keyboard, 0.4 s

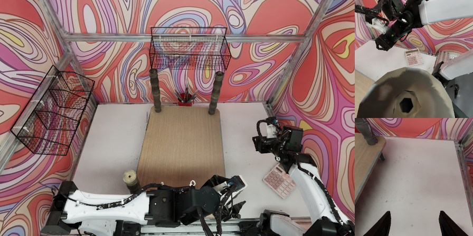R 383 701 454, -8 63 77, 99 0 11, 65. L 179 579 180, 85 36 39, 41 1 -91, 65. Camera 894, 0 78 63, 100 -1 0

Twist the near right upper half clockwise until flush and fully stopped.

L> a52 r20 s14 e1 l1
